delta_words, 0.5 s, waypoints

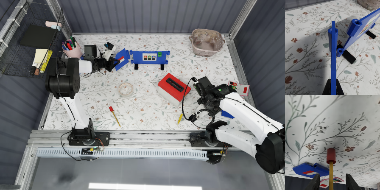R 329 777 343, 29 93 24, -58 -3 81, 36. L -158 768 641, 69 50 52, 68 -19 -71, 4. Camera 840, -1 88 47, 100 1 0

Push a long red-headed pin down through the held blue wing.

R right 5 down 19 away 2 tipnear 1 close 1 L right 7 near 4 tipaway 0 close 4
